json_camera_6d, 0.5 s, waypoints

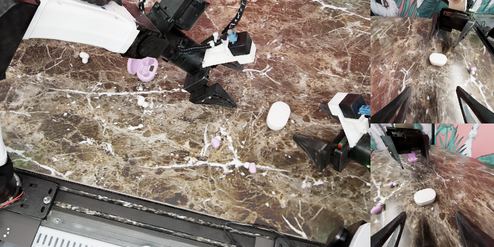R 246 1 717, -68 -42 60, 68 -66 31, 86. L 94 -77 726, 79 43 44, -23 87 -44, 83. Camera 700, 0 -42 -91
{"right": {"position": [0.246, 0.001, 0.717], "rotation": [-0.261, -0.620, -0.740, 0.684, -0.659, 0.312], "gripper": 0.086}, "left": {"position": [0.094, -0.077, 0.726], "rotation": [0.571, -0.243, -0.784, -0.231, 0.869, -0.437], "gripper": 0.083}}

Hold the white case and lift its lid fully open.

{"right": {"position": [0.246, 0.001, 0.717], "rotation": [-0.260, -0.621, -0.739, 0.684, -0.659, 0.313], "gripper": 0.086}, "left": {"position": [0.128, -0.056, 0.727], "rotation": [0.453, -0.203, -0.868, -0.391, 0.830, -0.398], "gripper": 0.082}}
